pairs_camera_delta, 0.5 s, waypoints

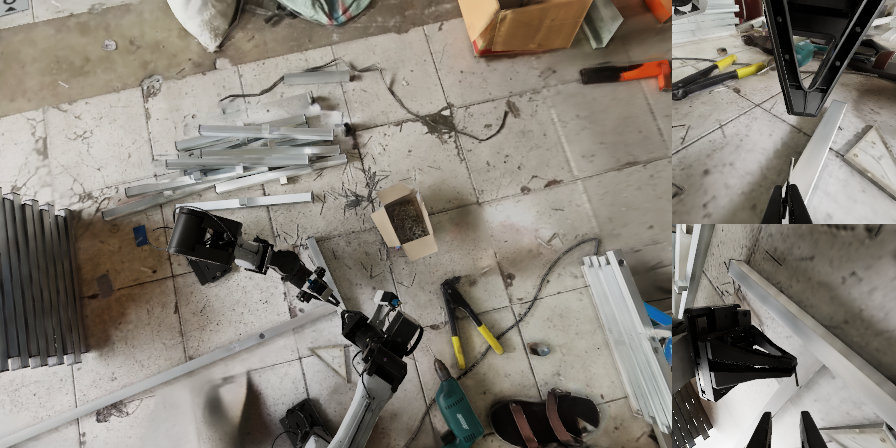R 29 229 1015, -45 -31 84, 61 57 55, 20. L -2 205 1069, 79 60 12, -58 80 -17, 6. Camera 1169, 0 -19 -98

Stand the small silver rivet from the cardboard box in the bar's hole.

R: position x=+1 y=+0 z=+1 rotation rx=+0.0 ry=+0.3 rz=+0.1 grip=-1 | L: position x=+3 y=+0 z=-10 rotation rx=-0.1 ry=+2.1 rz=+0.1 grip=-6
